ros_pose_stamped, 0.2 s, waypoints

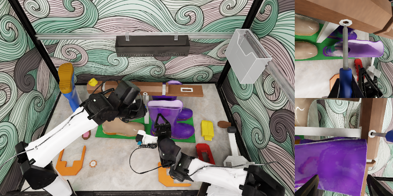R 279 -103 236, 99 12 -5, 4 3 100, 80. L 284 -30 310, 48 -48 -74, -6 -85 52, 18. Camera -127 -56 888, 64 1 -77, 0 -100 -1
right_pose: {position: {x: 0.2795, y: -0.1034, z: 0.2360}, orientation: {x: 0.472, y: 0.547, z: 0.510, w: 0.467}}
right_gripper: {position: 0.0804}
left_pose: {position: {x: 0.2843, y: -0.0302, z: 0.3097}, orientation: {x: 0.931, y: 0.038, z: 0.244, w: 0.267}}
left_gripper: {position: 0.0176}

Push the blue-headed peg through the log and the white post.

right_pose: {position: {x: 0.2795, y: -0.1033, z: 0.2362}, orientation: {x: 0.472, y: 0.547, z: 0.510, w: 0.467}}
right_gripper: {position: 0.0814}
left_pose: {position: {x: 0.2875, y: -0.0310, z: 0.3107}, orientation: {x: 0.931, y: 0.037, z: 0.244, w: 0.269}}
left_gripper: {position: 0.0000}
